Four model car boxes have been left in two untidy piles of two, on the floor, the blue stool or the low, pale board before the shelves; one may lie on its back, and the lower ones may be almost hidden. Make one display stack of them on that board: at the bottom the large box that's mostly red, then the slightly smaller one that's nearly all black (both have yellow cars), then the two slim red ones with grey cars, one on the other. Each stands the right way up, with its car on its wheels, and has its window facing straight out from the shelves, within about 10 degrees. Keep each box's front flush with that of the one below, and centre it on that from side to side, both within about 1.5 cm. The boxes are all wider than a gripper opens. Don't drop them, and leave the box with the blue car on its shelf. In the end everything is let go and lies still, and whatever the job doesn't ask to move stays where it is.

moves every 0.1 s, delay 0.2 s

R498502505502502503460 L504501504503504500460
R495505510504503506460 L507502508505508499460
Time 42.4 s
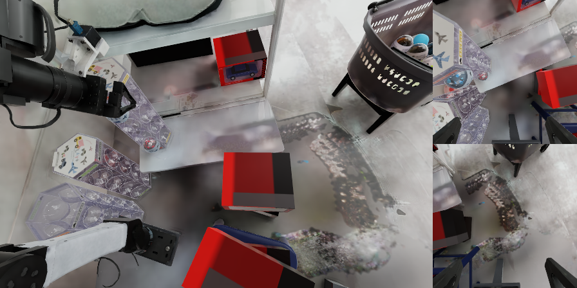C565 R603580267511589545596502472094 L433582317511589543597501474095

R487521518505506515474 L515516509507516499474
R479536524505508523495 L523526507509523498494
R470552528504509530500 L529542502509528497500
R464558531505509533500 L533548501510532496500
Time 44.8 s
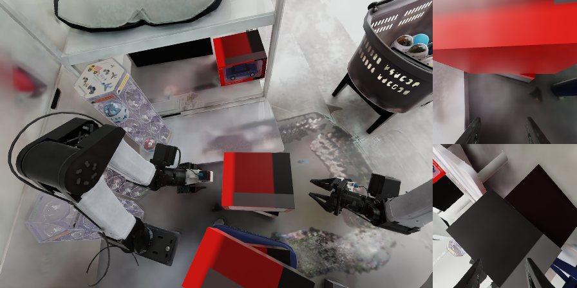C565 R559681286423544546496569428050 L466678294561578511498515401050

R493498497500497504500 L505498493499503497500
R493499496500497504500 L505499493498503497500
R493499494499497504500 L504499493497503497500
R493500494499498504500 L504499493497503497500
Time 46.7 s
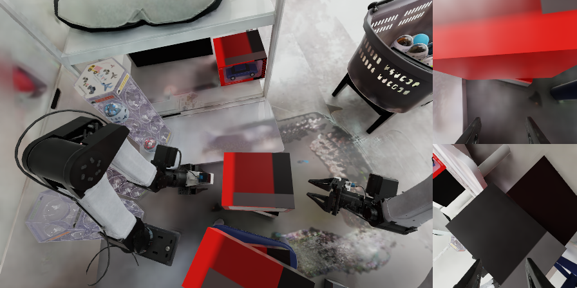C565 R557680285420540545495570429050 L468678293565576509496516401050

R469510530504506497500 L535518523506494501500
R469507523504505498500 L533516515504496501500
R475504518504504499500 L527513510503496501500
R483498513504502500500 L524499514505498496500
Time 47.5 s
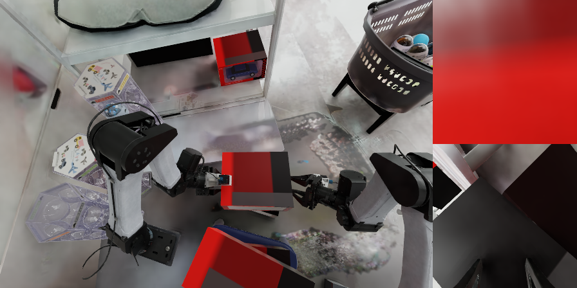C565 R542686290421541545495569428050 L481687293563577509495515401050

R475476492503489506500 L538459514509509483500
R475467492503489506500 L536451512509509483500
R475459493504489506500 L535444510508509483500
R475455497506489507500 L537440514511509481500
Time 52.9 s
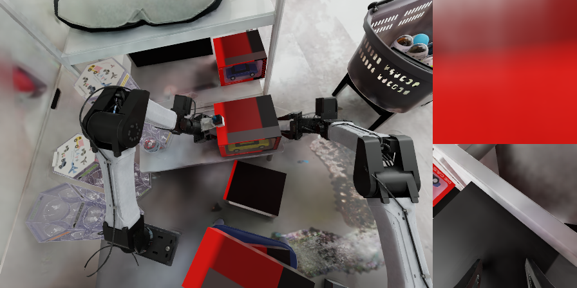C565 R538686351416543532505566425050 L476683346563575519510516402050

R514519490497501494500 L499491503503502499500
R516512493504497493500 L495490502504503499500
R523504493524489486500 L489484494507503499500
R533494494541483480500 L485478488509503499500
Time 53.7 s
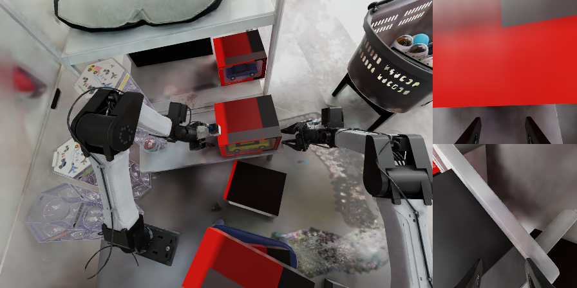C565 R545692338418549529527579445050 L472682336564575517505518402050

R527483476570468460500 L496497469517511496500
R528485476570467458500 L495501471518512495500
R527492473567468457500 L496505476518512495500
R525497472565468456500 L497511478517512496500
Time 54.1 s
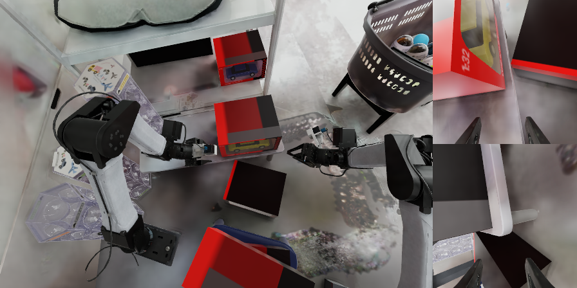C565 R551694319424556532560580501050 L470683319567573516496524403050

R519500473562468454500 L500519477514512498500
R514500476561467453500 L503522476512512499500
R509501479559467453500 L507524481511512500500
R505502481557466454500 L510527484510511501500
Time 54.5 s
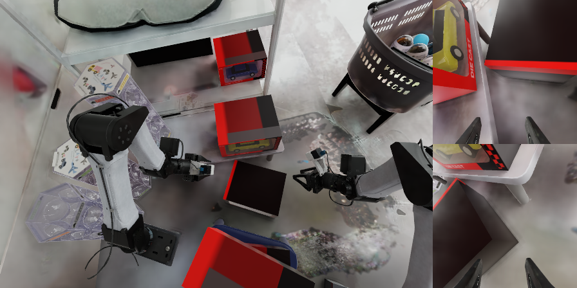C565 R555699299433563539572542556050 L468689307570570515487533407050

R497509478548468458500 L510529490509510501500
R493517471538472463500 L508530496507508501500
R494516475528478471500 L505525507507505500500
R496512480520484478500 L504520511506503500500
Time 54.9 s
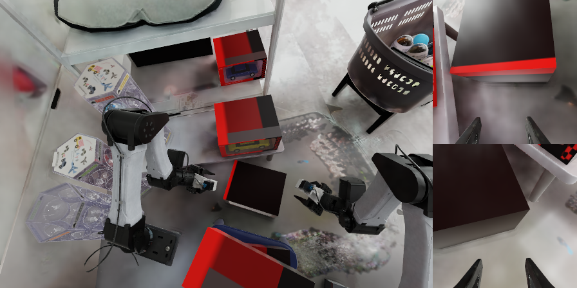C565 R553703284443568546552486584050 L470699298571570509476536410050

R500505494515491486500 L502511510505501500500
R502501501510496491500 L501506506
R504499505507499494500 L500503503
R504499505504500496500 L500502503
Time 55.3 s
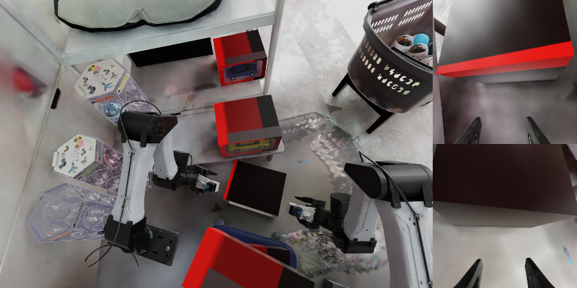C565 R550708275447571546530465588050 L472706301571569510473540412050

R504500503503501497500 L499502502
R504500502502501497500 L499502502
R504500502502502498500 L499502502
R504501501 L499502501
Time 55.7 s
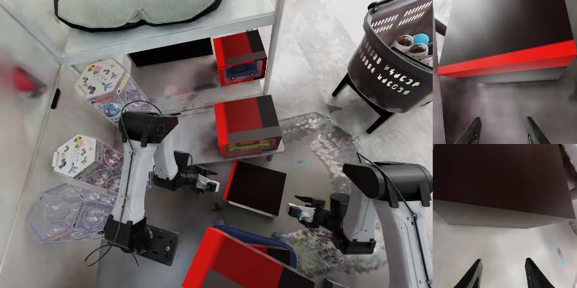C565 R550708276448570548528461587050 L472706301571569511473541413050

R503501501 L499502501
R502501500
hold
hold
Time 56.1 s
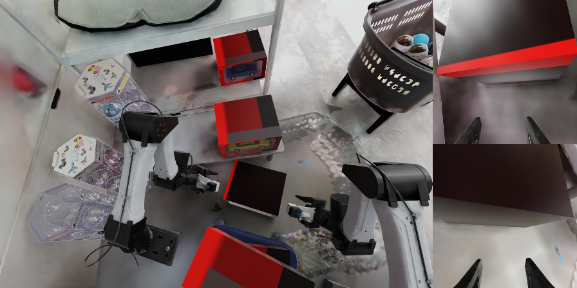C565 R551708276449570550528459587050 L472706301572569511473541413050

hold
hold
R496509504497503500500 L507507507500497501500
R493519508494505499500 L515514514500495501500
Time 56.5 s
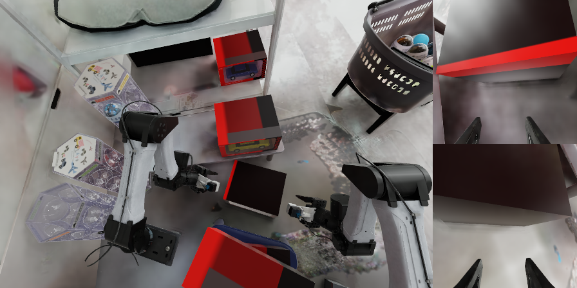C565 R551708276450570551528458586050 L472706301571569511473541413050

R482524517495504499500 L527521511500496501500
R475525522497503499500 L534523509501496500500
R473519519498502500500 L532518502501497500500
R476514514499502500500 L527513498500498499500
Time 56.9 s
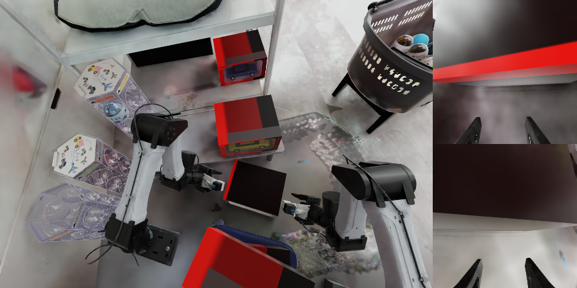C565 R547713280451571550529459587050 L477712303570570511472542414050

R479501513501500503500 L522501499500500496500
R478491516505497505500 L521493499500502493500
R469477520510492510500 L525484495500507489500
R460467523514487514500 L533478491500511485500
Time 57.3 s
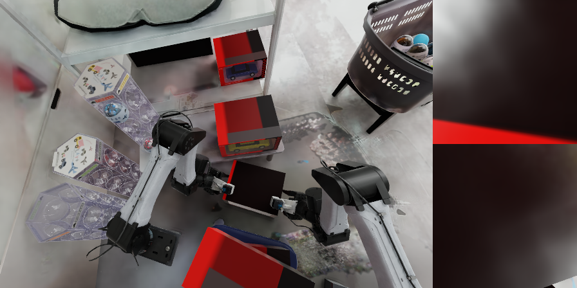C565 R540716283451572550529459587050 L484717301569571510471541414050

R460459524515487514500 L532471491500511485500
R460450526516487514500 L532464491500511485500
R460442525515487514500 L531456490500511485500
R460435525515487514500 L532448493500511485500
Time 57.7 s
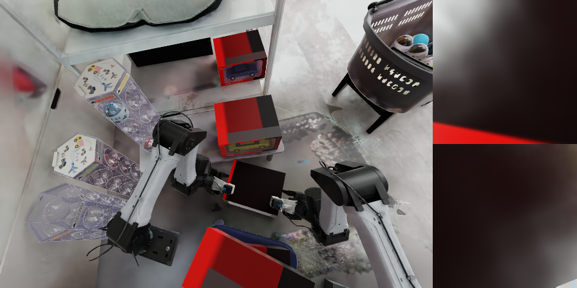C565 R539717283452572550529459587050 L485717301569571510471540413050

R461433530517487515500 L532447497502511484500
R461435531518487515500 L533450498502511484500
R461443530518487515500 L532459497502511484500
R461448530518487515500 L532464497502511484500
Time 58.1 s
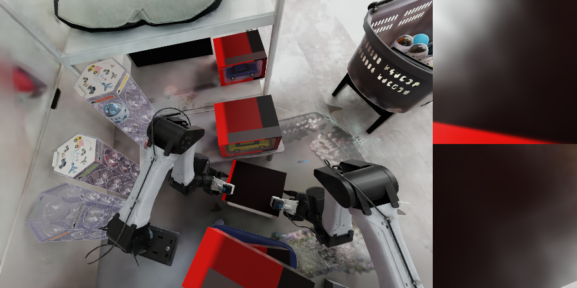C565 R539711282452573549529460587050 L484711299569572509471539413050

R461453530518487515500 L532468497502511484500
R461453530518487515500 L532469496502511484500
R461453530518487515500 L532469497502511484500
R461453530518487515500 L532469496502511484500
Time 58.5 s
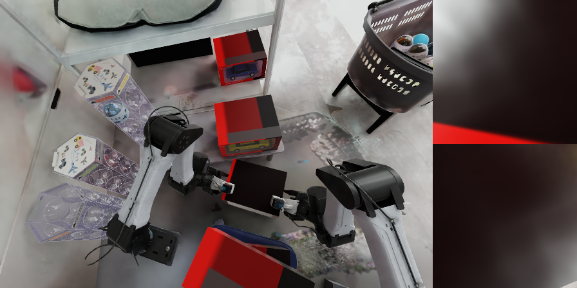C565 R539709282452573549529460587050 L484709300569572509471539413050

R461453530518487515500 L532469497502511484500
R461453530518487515500 L532469497502511484500
R458446532520485516500 L534465499503510483500
R454438533523482518500 L536461501503509482500
R462432521522478517500 L545447501505505481500
R470429509520474517500 L555434500507501479500
R485426493514473517500 L567421488506501479500
R495429483508474516500 L574413481506502478500
R493428483506475517500 L571410481506503478500
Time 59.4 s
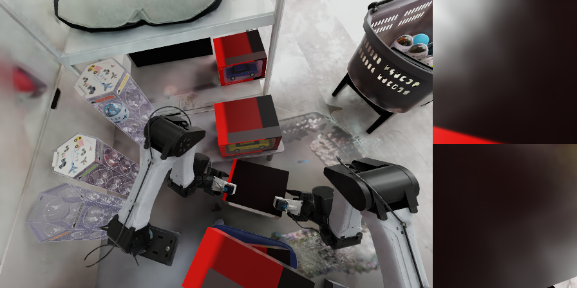C565 R542703281450572549526459587050 L487704297568573512474539411050

R490429486504477518500 L566410485506503478500
R481430495505477519500 L557413493505503478500
R476431498504478519500 L553414496505504479500
R471431500503479520500 L547416499504505480500
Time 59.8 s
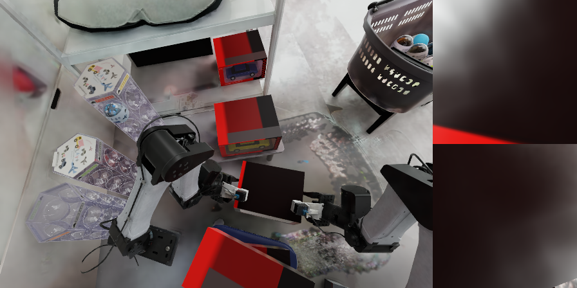C565 R552688276448573545522460589050 L496689290567572516478540411050

R468431500501479520500 L544417499503506481500
R466429502501480520500 L542413505503505480500
R464427501500480521500 L541409509504505480500
R460423503500479521500 L538406510504506480500
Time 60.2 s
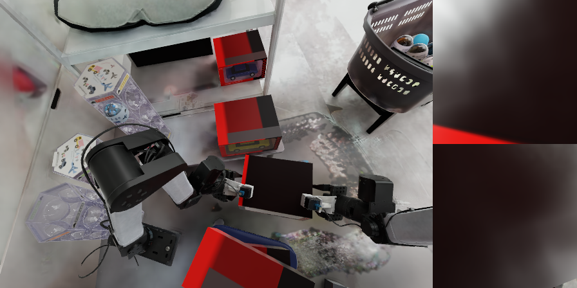C565 R555674280447573544518459590050 L499675291567572520483540410050

R458419506499479521500 L535403512504507480500
R453418513500479521500 L534397518506508479500
R449419516500478521500 L532393519507509478500
R442429524500477520500 L527403526508510478500
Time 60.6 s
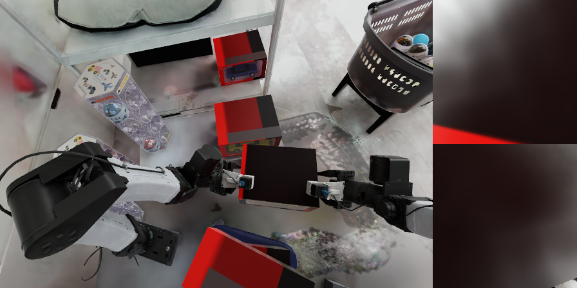C565 R555658287444572540513459591050 L498659294566572523488540409050

R437437529499476520500 L525412532509511477500
R432453533498476520500 L522431538508511479500
R430464532496476520500 L521445540508512480500
R430470530496476520500 L522453541508512480500
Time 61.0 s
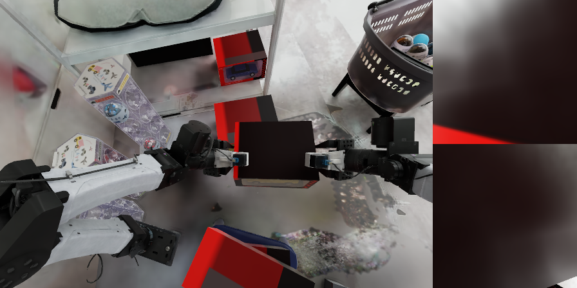C565 R551644303441572538506457590050 L494645306564571530496542409050

R429471529496477520500 L523456543508512481500
R429470526497478520500 L525454543510513480500
R430469524497478520500 L528453544510513480500
R430470519497479520500 L530454541511513480500
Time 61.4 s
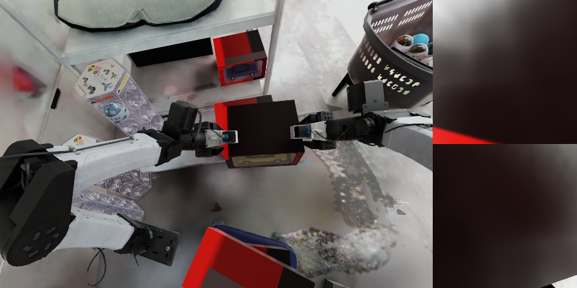C565 R544644322438572531499460592050 L487646321561572532502539408050

R430472515496479520500 L531456538511514481500
R430475508496479519500 L532458533511514481500
R429476505496479519500 L533460531511514481500
R430478499497480519500 L536460527512514481500
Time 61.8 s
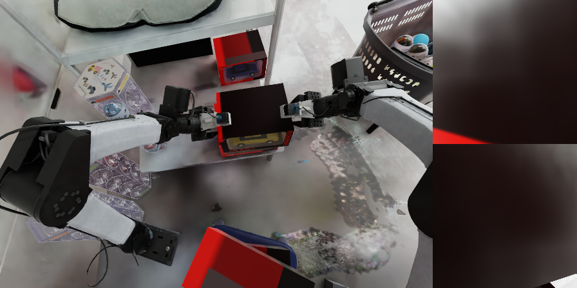C565 R539644339437572528495460591050 L482647335560572535506540408050

R431479495497481519500 L539459526513515481500
R432479490498481519500 L541460521514516481500
R433479488499481519500 L542461518514516480500
R434479483500481519500 L543462511513516480500
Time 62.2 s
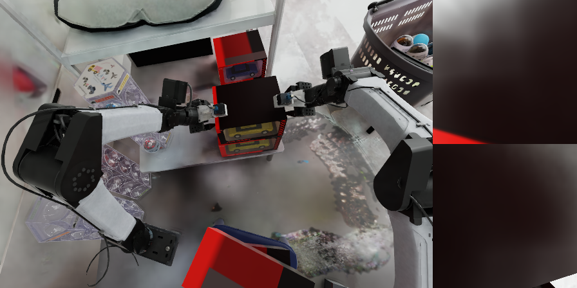C565 R537647349436572526493460591050 L479650344559572537508539409050

R435478480500482519500 L544463507512516481500
R436475477500482519500 L545459504512516481500
R436471478501482519500 L545456504513516481500
R436469478501482519500 L544454504513516481500
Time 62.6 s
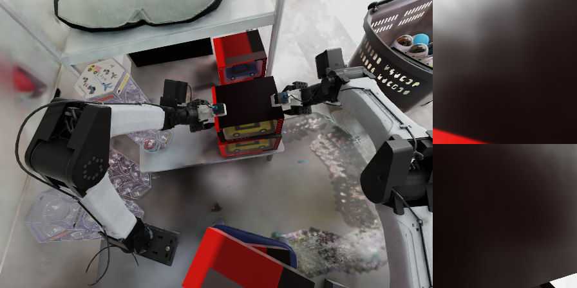C565 R536651351435572525492460591050 L479654346559572536509539408050

R436468477501482519500 L544454504513516481500
R436468476501483519500 L545454503513516481500
R436468476501483519500 L545455503512516481500
R436468476501482519500 L545455503512516481500
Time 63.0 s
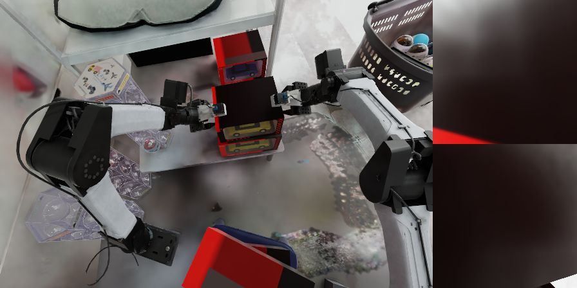C565 R536652352435572526492460591050 L479654347559572537509539408050

R436464476500482519500 L545454503512516481500
R436463476501482519500 L545454503513516481500
R436465476500483519500 L545454503513516481500
R436467475500483519500 L545454503512516481500
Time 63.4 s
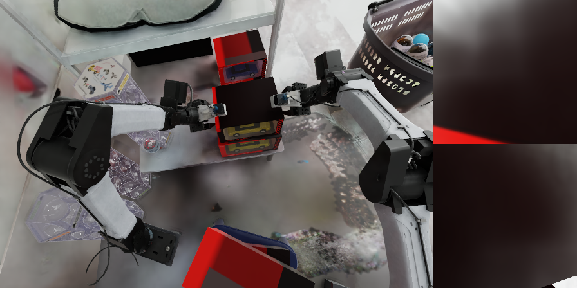C565 R536652352435572526492460591050 L479654347559572537509539408050

R436467475500482519500 L545454503512516481500
R443470478500484520500 L537461501509513486500
R450473481500486520500 L529468500506510492500
R465475487501490517500 L520476501505507494500
R480476494502493513500 L511482503504503496500
R483473495502494511500 L509484502503503496500
